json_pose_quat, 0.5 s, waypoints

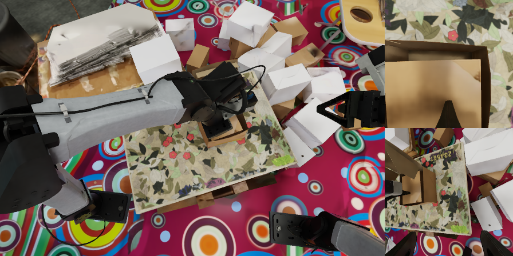R 275 -276 217, 35 48 -80, 30 -87 -39, 79. L 265 -38 89, 17 -35 -92, -90 -43 0, 0. Camera 52 12 613, 34 5 -94, 11 -99 -2
{"right": {"position": [0.275, -0.276, 0.217], "rotation": [0.230, -0.943, -0.108, -0.214], "gripper": 0.079}, "left": {"position": [0.265, -0.038, 0.089], "rotation": [0.107, 0.830, -0.521, 0.169], "gripper": 0.000}}

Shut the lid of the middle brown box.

{"right": {"rotation": [0.231, -0.943, -0.108, -0.215], "gripper": 0.080}, "left": {"position": [0.257, -0.035, 0.081], "rotation": [0.109, 0.834, -0.516, 0.162]}}
